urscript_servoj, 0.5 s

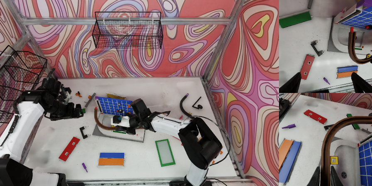R joints 40 100 59 -5 -40 -44, 266 52 119, 1 84 -55, 98 9 16, 15. L joints -2 81 80 -73 10 -3, 288 262 210, 26 -19 -95, -1 -98 19, 86. Camera -120 -59 872, 64 -1 -77, -1 -100 0
servoj([0.7002, 1.7502, 1.0248, -0.0912, -0.6901, -0.7756]) # right
rq_move(209) # right
servoj([-0.0327, 1.4124, 1.3949, -1.2802, 0.1762, -0.0596]) # left
rq_move(0) # left

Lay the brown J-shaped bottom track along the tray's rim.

servoj([0.8112, 1.8481, 1.0338, -0.0424, -0.4744, -0.5488]) # right
rq_move(255) # right
